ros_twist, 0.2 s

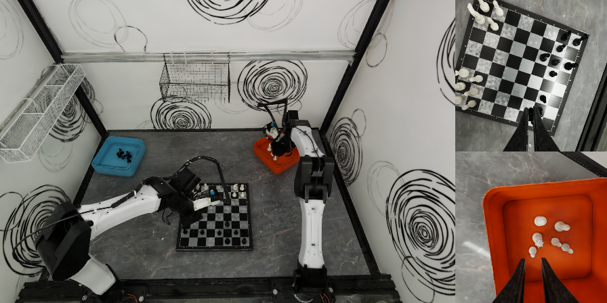R 551 -301 61, 30 17 -94, 49 -87 -1, 23. L 231 37 95, 8 -38 -92, -95 -30 4, 8. Camera -135 -55 896, 64 -2 -77, -2 -100 0

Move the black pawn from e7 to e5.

right_twist: {linear: {x: 0.000, y: 0.000, z: 0.000}, angular: {x: 0.00, y: 0.00, z: 0.00}}
right_gripper: {position: 0.023}
left_twist: {linear: {x: 0.014, y: -0.004, z: -0.005}, angular: {x: -0.62, y: -0.09, z: -0.22}}
left_gripper: {position: 0.003}
